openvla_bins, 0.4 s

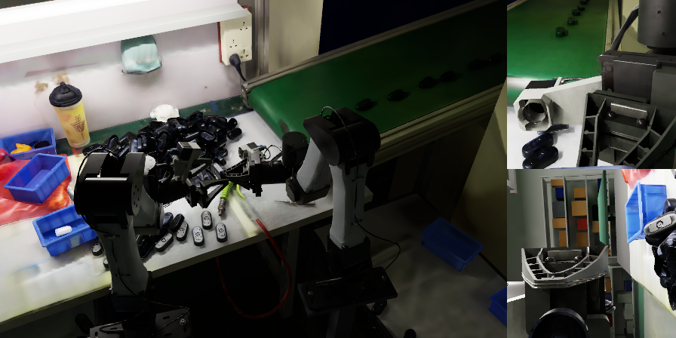R -72 14 1175, -100 5 -3, 2 78 62, 1. L -90 9 1156, 86 -33 39, 51 56 -66, 83. Camera 935, 0 -75 -66

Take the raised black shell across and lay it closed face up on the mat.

128 128 128 129 127 129 0 128 128 128 129 128 128 204
